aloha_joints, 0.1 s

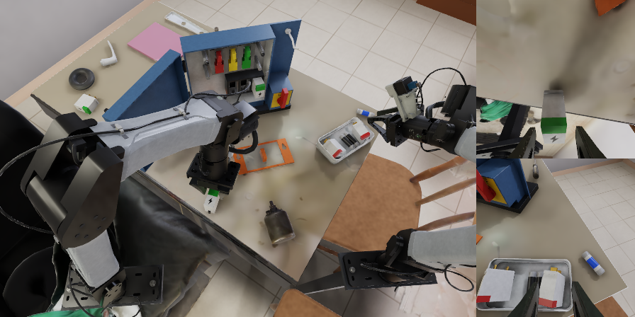R joints -23 81 40 -9 -41 -38, 348 -340 104, 70 42 -58, 51 -86 0, 35. L joints -47 107 78 -72 7 -27, 184 82 64, -22 6 -97, -34 -94 2, 42. Camera -60 53 693, 46 -5 -88, -6 -100 2
[-0.828, 1.863, 1.362, -1.265, 0.120, -0.463, 0.45, -0.407, 1.418, 0.699, -0.160, -0.721, -0.672, 0.37]

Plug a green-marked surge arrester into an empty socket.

[-0.842, 1.867, 1.317, -1.244, 0.112, -0.471, 0.45, -0.407, 1.418, 0.699, -0.160, -0.721, -0.672, 0.37]
